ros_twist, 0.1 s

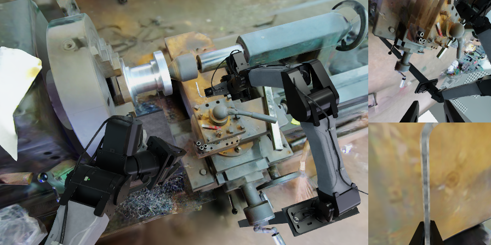R 531 -235 14, 37 9 -93, 93 -4 36, 8. L 225 58 330, 12 -71 -69, 45 -58 68, 35. Camera 67 93 893, 39 -12 -91, -30 -95 0

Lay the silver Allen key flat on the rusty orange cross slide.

right_twist: {linear: {x: 0.020, y: 0.000, z: 0.009}, angular: {x: 0.00, y: -0.09, z: -0.01}}
right_gripper: {position: 0.020}
left_twist: {linear: {x: 0.000, y: 0.000, z: 0.000}, angular: {x: 0.00, y: 0.00, z: 0.00}}
left_gripper: {position: 0.035}
